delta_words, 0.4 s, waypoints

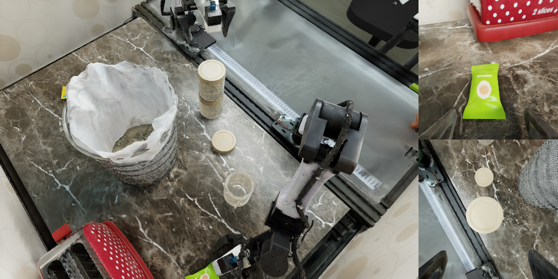R -8 490 552, 8 93 -36, -97 -1 -24, 93. L 21 770 19, -81 48 -34, -39 -1 92, 80. Camera 792, 0 89 45, 100 0 0

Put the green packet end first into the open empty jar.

R down 1 tipaway 0 open 1 L left 6 down 18 near 6 tipnear 1 cw 1 tipleft 1 open 1
